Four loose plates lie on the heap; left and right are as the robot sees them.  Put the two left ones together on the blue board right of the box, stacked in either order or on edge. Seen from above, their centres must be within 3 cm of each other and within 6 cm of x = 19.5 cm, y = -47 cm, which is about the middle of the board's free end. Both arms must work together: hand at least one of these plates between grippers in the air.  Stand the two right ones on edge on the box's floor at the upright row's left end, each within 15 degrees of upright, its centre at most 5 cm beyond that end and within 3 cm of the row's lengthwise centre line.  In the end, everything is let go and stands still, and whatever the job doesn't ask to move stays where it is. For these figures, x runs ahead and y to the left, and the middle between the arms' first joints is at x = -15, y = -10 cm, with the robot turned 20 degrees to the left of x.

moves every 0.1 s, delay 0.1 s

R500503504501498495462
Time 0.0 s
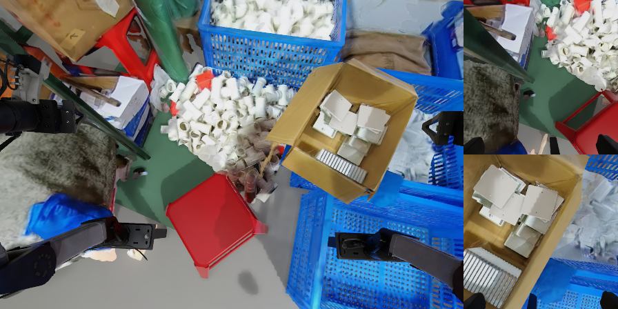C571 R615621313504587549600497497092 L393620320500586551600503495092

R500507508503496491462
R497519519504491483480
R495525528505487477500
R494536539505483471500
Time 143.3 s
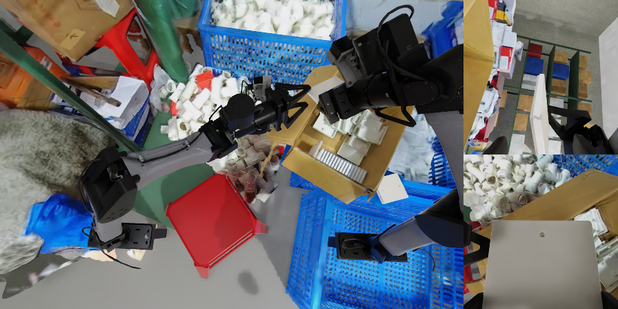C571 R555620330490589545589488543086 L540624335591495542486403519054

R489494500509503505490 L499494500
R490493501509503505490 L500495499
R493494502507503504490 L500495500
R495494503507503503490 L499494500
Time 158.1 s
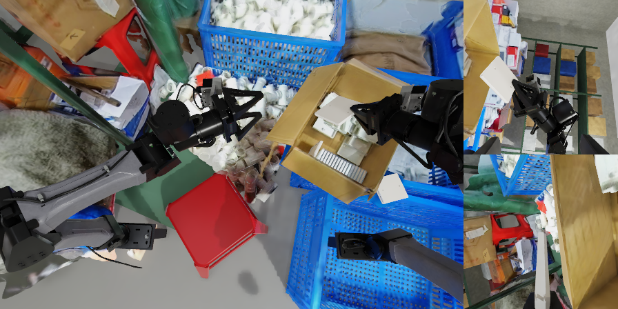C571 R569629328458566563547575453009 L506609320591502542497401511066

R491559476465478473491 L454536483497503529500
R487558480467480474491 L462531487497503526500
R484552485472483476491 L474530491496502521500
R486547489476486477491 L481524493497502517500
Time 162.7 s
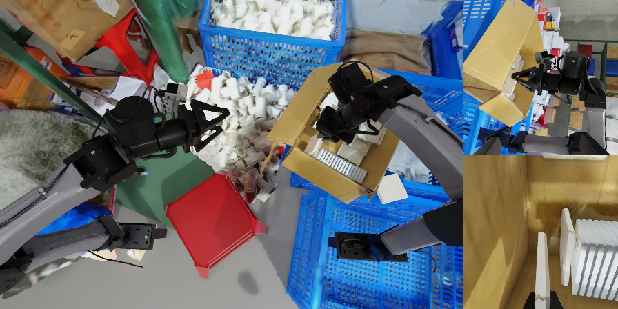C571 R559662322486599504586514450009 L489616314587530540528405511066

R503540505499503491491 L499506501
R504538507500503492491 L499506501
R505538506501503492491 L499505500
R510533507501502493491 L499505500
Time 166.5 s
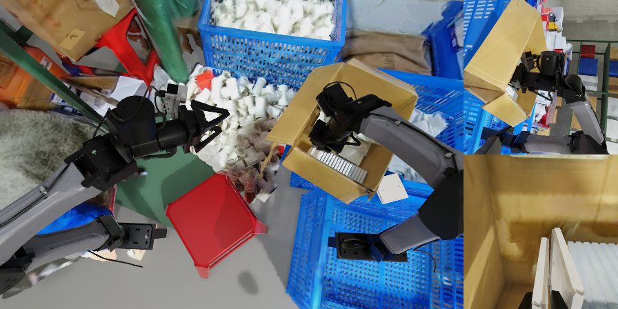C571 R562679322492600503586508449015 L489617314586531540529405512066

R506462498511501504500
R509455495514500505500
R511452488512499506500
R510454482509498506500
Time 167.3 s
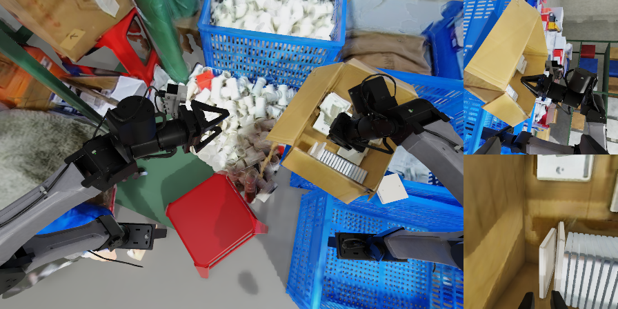C571 R566658321483596524584526452015 L489617314586531540529405512066

R498478498505499504500
R496482497504499504500
R496485497503499503500
R496485496502499503500
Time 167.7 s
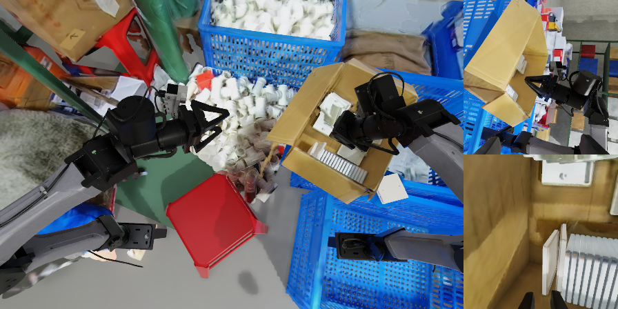C571 R567656321482595527584529453015 L489617314586531540529405512066

R496490499502499502500
R496495503503500501500
R496496503
R496496501
R496496501
R496496501
R496496501
R496496501
R496496501
R496496501
R497496500
R498497500
R498497500
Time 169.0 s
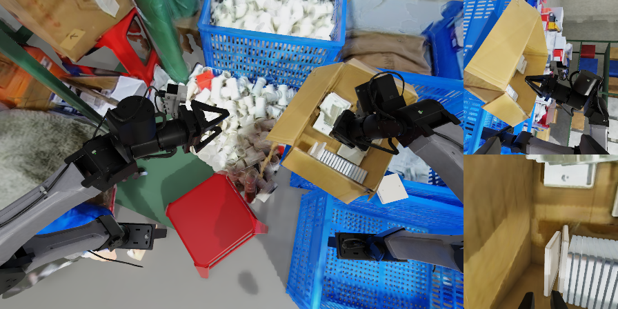C571 R566655322482594527583529453015 L489617314586532540529405512066

R498497499
R498497499
R498497499
R498497499
R499497499
R498497499
R499497499
R499497499
R498497499
R498497499
R499497499
R499497499
R499497499
R499497499
R501493495502500501540
R504488491504500502540
R505476488508500503540
R505466488512500505538
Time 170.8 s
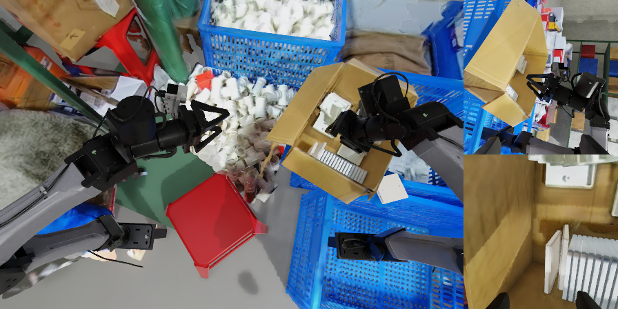C571 R567653321481593530583532454059 L489617314586532540529405512066

R503458493514500505528
R501456497514500506510
R500468500510500504500
R499476502507500503500
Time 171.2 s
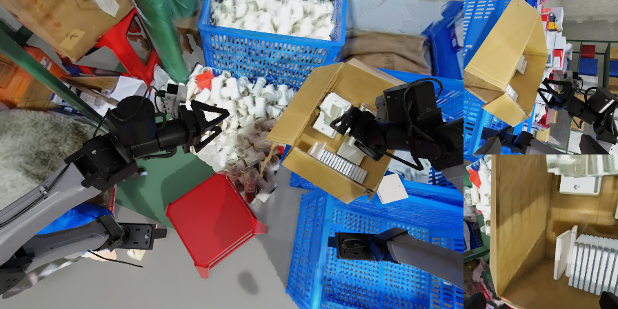C571 R568641318476587543581543460091 L489617314586532540529405512066

R499485502504500502500
R499489503503500501500
R499491503
R499491503
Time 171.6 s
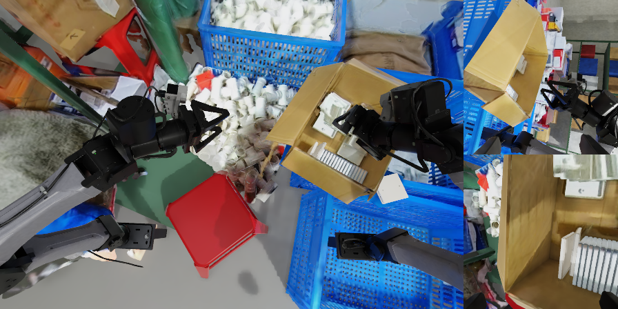C571 R568639318475585546581545461091 L489617314586532540529405512066

R499497503500500500500
R499503503499500500500
R499503503
R499503503
R499502503
R499503503
R499502503
R499502503
R499502503
R499502503
R499502503
R499502503
R499502502
R499500502
R499499501
R499499501
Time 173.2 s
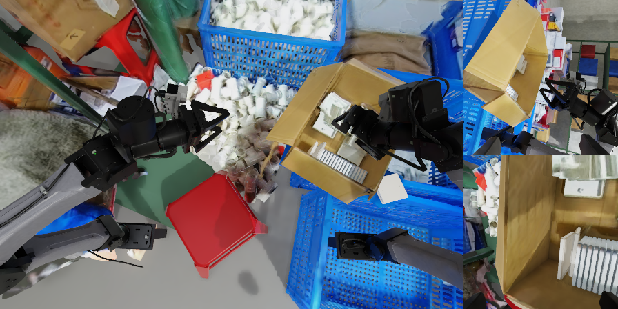C571 R568639318475586545581544460091 L489617314586532540529405512066

R499499501
hold
hold
R499499501
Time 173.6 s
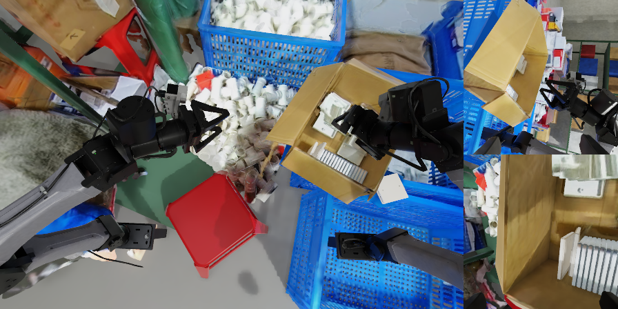C571 R568639318475586545581544460091 L489617314586532540529405512066

hold
hold
hold
hold
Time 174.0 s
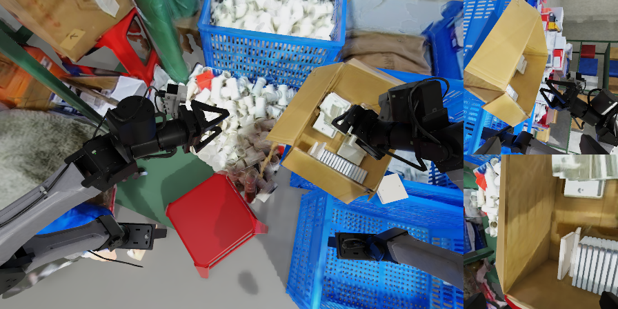C571 R568639318475586545581544460091 L489617314586532540529405512066

hold
hold
hold
hold
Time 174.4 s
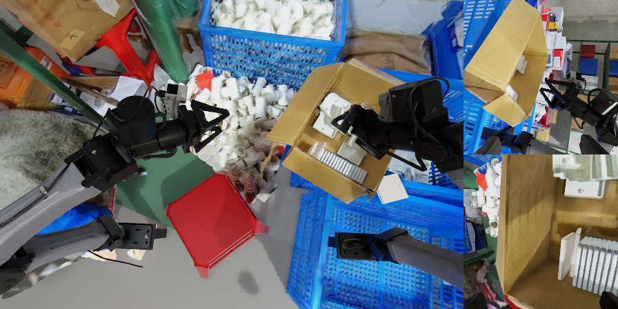C571 R568639318475586545581544461091 L489617314586532540529405512066

done
